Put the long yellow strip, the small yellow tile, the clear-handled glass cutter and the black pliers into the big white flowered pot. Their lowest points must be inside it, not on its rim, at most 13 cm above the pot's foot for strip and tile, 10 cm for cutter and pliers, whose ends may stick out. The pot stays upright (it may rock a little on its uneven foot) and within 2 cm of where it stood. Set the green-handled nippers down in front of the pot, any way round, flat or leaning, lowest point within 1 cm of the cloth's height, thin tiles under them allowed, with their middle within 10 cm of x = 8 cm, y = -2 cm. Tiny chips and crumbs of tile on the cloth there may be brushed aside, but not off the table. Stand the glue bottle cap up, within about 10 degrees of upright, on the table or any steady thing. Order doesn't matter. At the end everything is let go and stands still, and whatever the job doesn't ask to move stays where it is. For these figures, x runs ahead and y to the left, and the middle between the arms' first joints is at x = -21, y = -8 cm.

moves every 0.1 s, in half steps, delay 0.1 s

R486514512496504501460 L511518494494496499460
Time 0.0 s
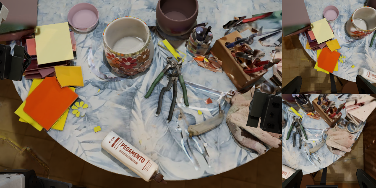C571 R571643292509590542598500480092 L427639323512587548598499478092

R470530525494508503460 L520534487490490500460
R458544539493512505466 L529550481486484498470
R457550546491518506483 L531550477486478498487
R455550546488522504492 L531548477488476498494
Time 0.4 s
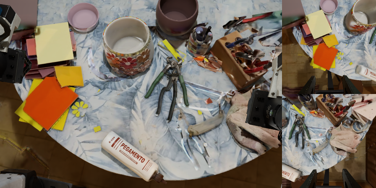C571 R565648296507592539598501480041 L431647320512591539598496481044

R455550546490524504500 L531548477488472500500
R457550546490526504500 L531548477488472500500
R457548546490526504500 L529548479488470500500
R457550546490524504500 L527548479489470498500
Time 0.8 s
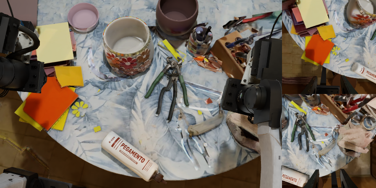C571 R556657304507595531596502474037 L438657316508595530599495490041

R455550548492524503500 L529550481488470498500
R455548548492524503500 L531552479486472498500
R453548548492524503500 L533554480486472498500
R452546553494524503500 L534558482484472499500
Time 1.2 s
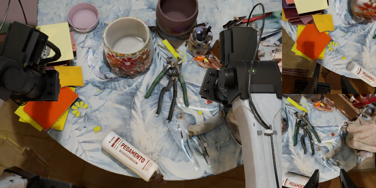C571 R548667310507597522594501466037 L443666311506598521600494501041

R451538557496522503500 L534560482484472501500
R449530561501522504500 L536560482484472501500
R450530563501522504500 L535560480484472499500
R447530561501522504500 L537560480482472499500
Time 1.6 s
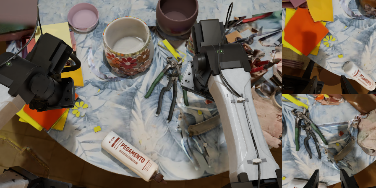C571 R539677317507599513591499458037 L449676307503599512599495513041

R445534562499520504500 L539560477481472497500
R443534562499520504500 L543562477479474497500
R443536560499520506500 L542562475479474495500
R442538556497520507500 L542562475479476495500
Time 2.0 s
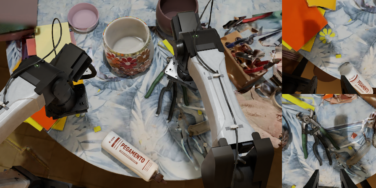C571 R531686325507599508587498450037 L455687304501600502597498524041

R442540554495518507500 L542562473481476495500
R444538552495518507500 L540558473481478495500
R456526540499514506500 L529542477485482496500
R464522530501510506500 L521536482489486496500
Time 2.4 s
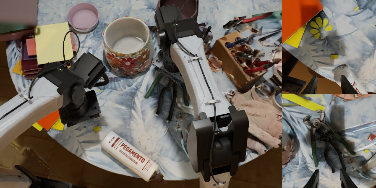C571 R524694333506600502583497444037 L460697301502600493594500534041

R472518525503508506500 L518532489493490497500
R474520525503506506500 L516534489491492497500
R475522520501506504500 L514530489492494499500
R475518522503504504500 L512526490493494497500
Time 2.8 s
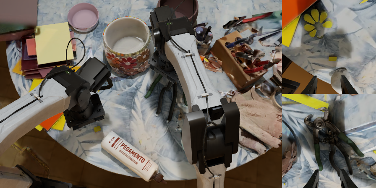C571 R521699335505600499580496441037 L462702299503599490592501538041

R475512522505504503500 L512520490495496497500
R477508522507504503500 L511518490496496499500
R478508524507502505500 L511518492496496499500
R479508522505502505500 L511520492496496499500
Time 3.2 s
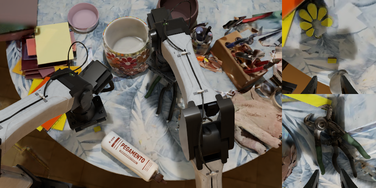C571 R519702336505600498579495439037 L463705299504599488592501540041

R479508522505502503500 L509518492496496499500
R481504519505502503500 L509512492
R485500517507502503500 L507508495
R485496517507500503500 L507504495
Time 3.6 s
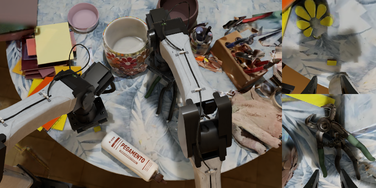C571 R519704336504600498579496439037 L464707298504599487591502541041

R486494514507500503500 L507504495
R488494512 L505504495
R488494512 L505504495
R488494510 L506504497
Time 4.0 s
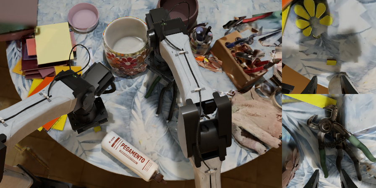C571 R518704337504600499579497439037 L464707298504599487591502541041

R491496510 L504502497
R495498505
hold
hold
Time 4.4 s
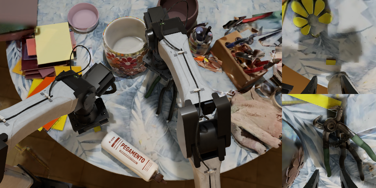C571 R517703338503600501579499438037 L464708298504599486591502542041

hold
R500512502 L503512504
R500524502 L505522507500502500500
R500538498 L503528504
R502546489493500497500 L500528500
R505552481489500498500 L500522500
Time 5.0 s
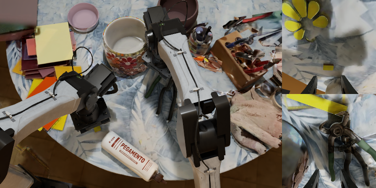C571 R516705341502600505579502438037 L465711299505599487591501542041

R505540481489500498500 L500514500
R505534481491500497500 L500510498
R505530483493500497500 L500510498
R505532483493500497500 L498512498
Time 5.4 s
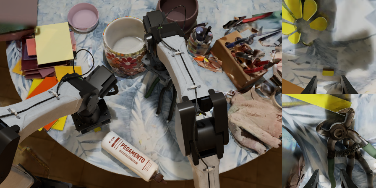C571 R516710341502600503579501438037 L465714299505599487591501542041

R507532481491500497500 L498512500
R507534481491500497500 L498512500
R507536481491500497500 L498512500
R507530481493500497500 L498508498
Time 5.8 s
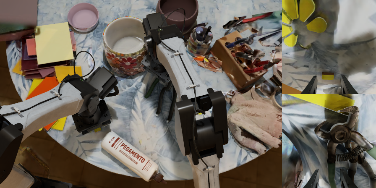C571 R516713341502600503579501438037 L465716299505599487591501542041

R507522481493500497500 L498504500
R507516481493500497500
R505512483493500497500
R505512483493500497500
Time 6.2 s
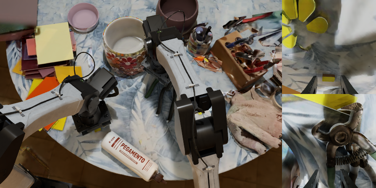C571 R516715340502600503579500438037 L465716298504599486591502542041

R507512483493500497500
R506512485493500497500
R505506491
R503502495
R504502497
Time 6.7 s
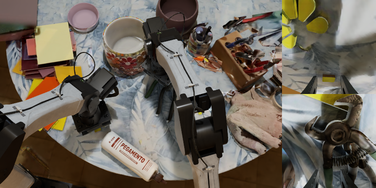C571 R516716339502600501579499438037 L465716298504599486591502541041

hold
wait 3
R502502500500498500464 L500498500500502500474
R502500500502498500464 L500498500500502500474
R504500499500500498487 L500498502500500500488
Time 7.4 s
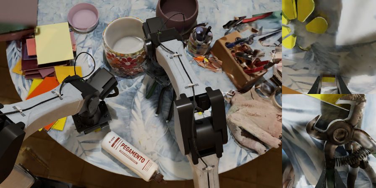C571 R516716339502600501579499438014 L465716298504599486591502541023

R504500497500500500487 L500498502500500500495
R502500500500500500487 L502498502500500500495
L502498500
L502498502500500500506
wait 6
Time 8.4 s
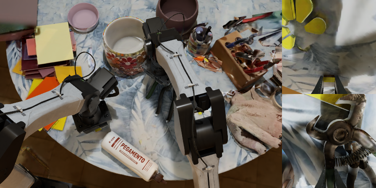C571 R516716339502600501579499439014 L465717298504599486591502540020

hold
R502486500 L498486502
R502474500 L496472503
R502452500 L489456510
R497430509 L487442518
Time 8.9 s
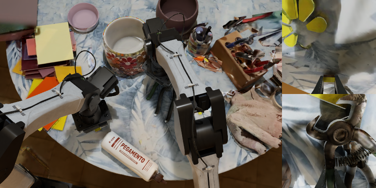C571 R517716337504600498579496439014 L465715298503599484592504540020

R486408514511502504490 L474432541509502492500
R475394520517504507490 L463428559512504488500
R455412499517508507490 L455440568512510486500
R439424484518510509490 L453452571512516486500
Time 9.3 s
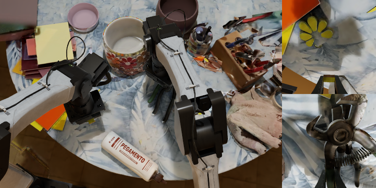C571 R517711333506599491578490439014 L460706304505599485591502541020

R428430469518512511490 L455460568512520484500
R425434464518514513490 L457466568512522484500
R427438463518516513490 L454472566510524484500
R429442461516516512490 L456476564508524487500
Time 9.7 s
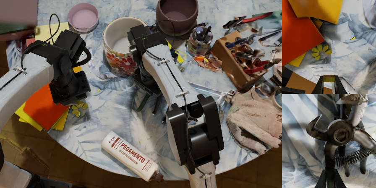C571 R508710325506599490577489437014 L453699317512599492593492536020

R423444464516512512490 L458476566508524487500
R418446469518508511490 L461472569510524488500
R415444474518504511490 L461472569510524488500
R412444480518496511490 L467470570513522494500
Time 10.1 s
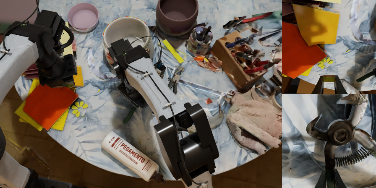C571 R498711315506599490575489435014 L445695329517598495595485527020

R409444489520488511490 L474468573514522498500
R408446495520484511490 L478464575514520502500
R418460506520484511490 L486462575518518509500
R430472518520488511490 L489466569519514515500
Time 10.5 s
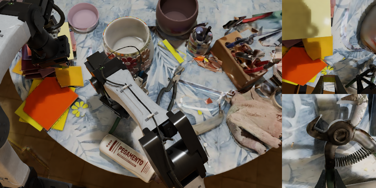C571 R486711308507599492581490442014 L443689342519598500597481517020

R445484523517490507490 L491470558517512519500
R457490523515492506490 L491478542511508518500
R466494526515496506490 L497484533509506519500
R472490525515498506490 L502486526509506519500
